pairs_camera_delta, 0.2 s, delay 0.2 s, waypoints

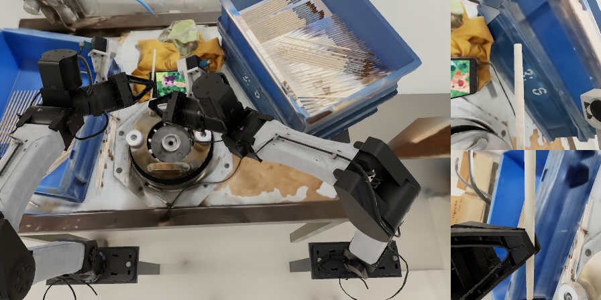R -153 -98 761, -88 -21 43, 42 11 90, 4. L -168 -141 764, 74 -33 59, 61 -3 -79, 5. Camera 877, 0 -34 -94

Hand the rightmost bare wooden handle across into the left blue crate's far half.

R: position x=+0 y=+0 z=-1 rotation rx=-0.8 ry=-0.1 rz=-0.3 grip=+17 | L: position x=+1 y=+1 z=-2 rotation rx=-0.6 ry=+0.7 rz=-0.4 grip=-5
